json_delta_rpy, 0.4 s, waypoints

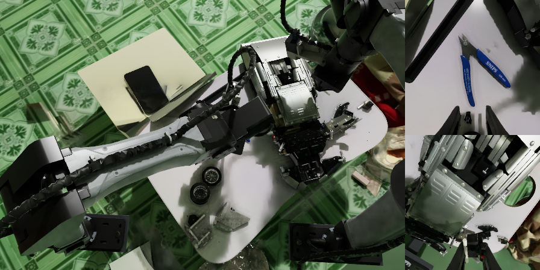R 350 -247 131, -1 0 -100, 83 -56 -1, 22. L 244 -30 69, 33 -8 -94, -22 -98 1, 32. Camera 59 -3 728, 26 4 -97, 4 -100 -2

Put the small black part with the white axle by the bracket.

{"right": {"position": {"x": 31.9, "y": -71.6, "z": -3.6}, "rotation": {"roll": 0.1, "pitch": -0.2, "yaw": -10.2}, "grip": 0.00}, "left": {"position": {"x": 20.6, "y": 2.7, "z": -8.9}, "rotation": {"roll": 2.4, "pitch": 5.4, "yaw": 2.5}}}
